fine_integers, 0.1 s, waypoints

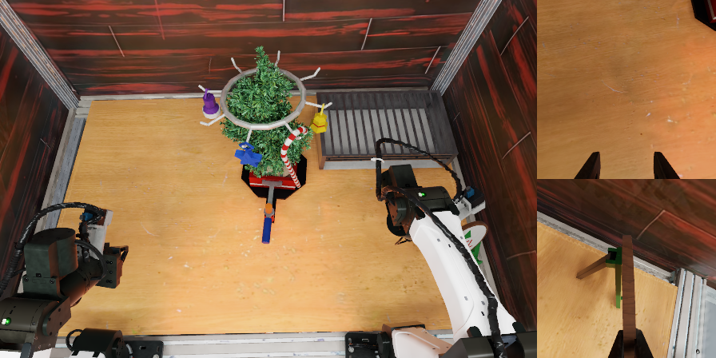R 208 -414 194, 4 -73 -68, -89 -33 31, 8. L 196 274 208, 64 -11 -76, -18 -98 0, 36. Camera -20 -46 924, 46 0 -89, -2 -100 -2
20773,-41361,19421,20481,-12365,5851,777,19613,27398,20784,28849,-2588,10601,3581

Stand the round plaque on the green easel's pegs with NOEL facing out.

20356,-43426,19975,18340,-13885,6099,0,19611,27360,20793,28773,-2702,10583,3578
